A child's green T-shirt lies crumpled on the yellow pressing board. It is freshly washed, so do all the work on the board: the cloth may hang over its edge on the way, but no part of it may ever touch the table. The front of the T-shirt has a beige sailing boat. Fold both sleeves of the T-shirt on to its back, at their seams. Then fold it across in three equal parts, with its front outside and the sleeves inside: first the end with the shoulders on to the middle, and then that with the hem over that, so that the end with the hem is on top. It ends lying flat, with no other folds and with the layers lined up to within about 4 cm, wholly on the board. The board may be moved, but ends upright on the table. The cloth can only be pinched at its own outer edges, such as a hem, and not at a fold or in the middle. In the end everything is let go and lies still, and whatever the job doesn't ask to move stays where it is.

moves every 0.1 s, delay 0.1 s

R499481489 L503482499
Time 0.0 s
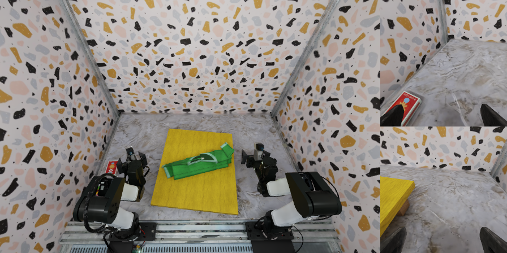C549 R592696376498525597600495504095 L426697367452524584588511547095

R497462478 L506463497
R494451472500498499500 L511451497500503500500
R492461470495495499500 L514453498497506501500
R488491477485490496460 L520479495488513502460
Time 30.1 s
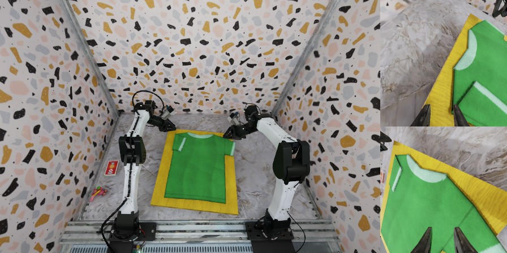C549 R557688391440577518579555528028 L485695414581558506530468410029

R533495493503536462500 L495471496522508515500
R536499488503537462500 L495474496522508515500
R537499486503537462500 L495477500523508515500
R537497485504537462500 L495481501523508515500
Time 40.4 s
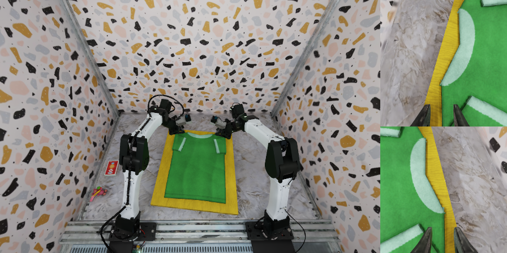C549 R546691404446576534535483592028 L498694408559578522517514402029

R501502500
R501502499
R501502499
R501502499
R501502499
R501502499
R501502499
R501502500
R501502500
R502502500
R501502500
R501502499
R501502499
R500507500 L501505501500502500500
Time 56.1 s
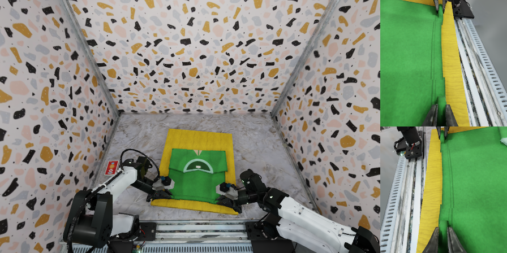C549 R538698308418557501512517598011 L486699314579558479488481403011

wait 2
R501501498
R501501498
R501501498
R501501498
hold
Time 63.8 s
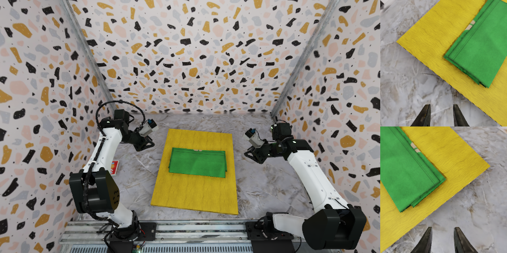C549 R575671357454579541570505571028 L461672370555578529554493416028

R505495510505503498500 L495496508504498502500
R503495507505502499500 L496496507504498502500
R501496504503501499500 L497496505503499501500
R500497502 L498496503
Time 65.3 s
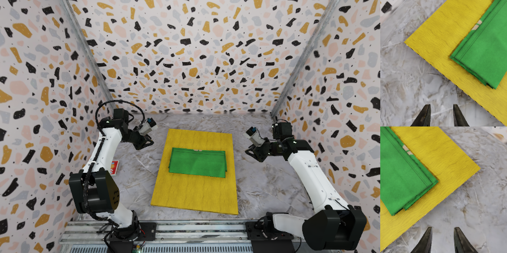C549 R577670359457578546572500569028 L459672372553579533556497417028

hold
hold
hold
hold
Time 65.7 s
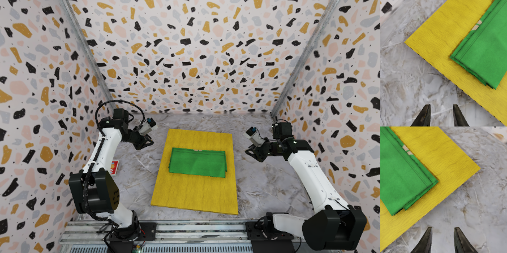C549 R577670359457578546572500569028 L459672372552578533556497417028

hold
hold
hold
hold
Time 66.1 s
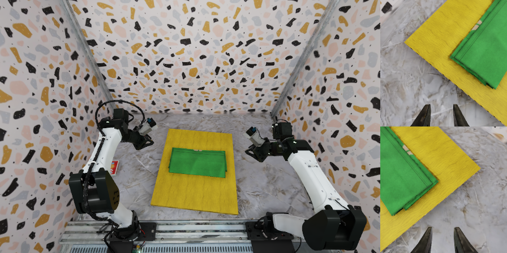C549 R577670359457578546572500569028 L459672372552578533556497417028

hold
hold
hold
hold
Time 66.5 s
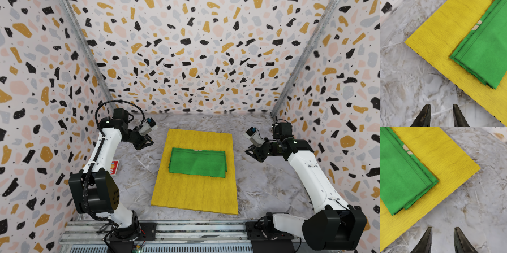C549 R577670359457578546572500569028 L459672372552578533556497417028

done
